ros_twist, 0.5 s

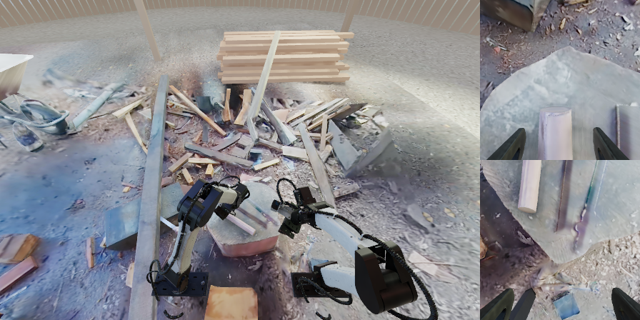R 228 -161 346, 20 36 -91, 87 -49 0, 93. L 346 143 229, 26 41 -88, 82 -57 -2, 65. Camera -107 22 1157, 66 2 -75, 1 -100 -2

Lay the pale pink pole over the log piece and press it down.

right_twist: {linear: {x: 0.000, y: 0.000, z: 0.000}, angular: {x: 0.00, y: 0.00, z: 0.00}}
right_gripper: {position: 0.094}
left_twist: {linear: {x: -0.001, y: 0.001, z: -0.013}, angular: {x: 0.00, y: 0.00, z: 0.00}}
left_gripper: {position: 0.065}
